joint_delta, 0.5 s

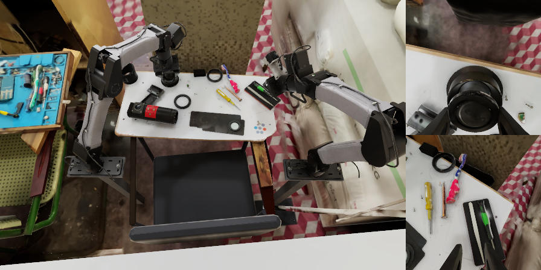R joints 26 71 46 -23 -4 -6, 298 -244 128, 55 36 -75, 55 -84 0, 28. L joints -34 134 117 -68 -4 -43, 407 159 41, 12 3 -99, 17 -99 -1, 54. Camera -289 -25 908, 43 3 -90, 2 -100 -2

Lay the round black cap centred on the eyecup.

R500500500500500500499 L501496485516500501460
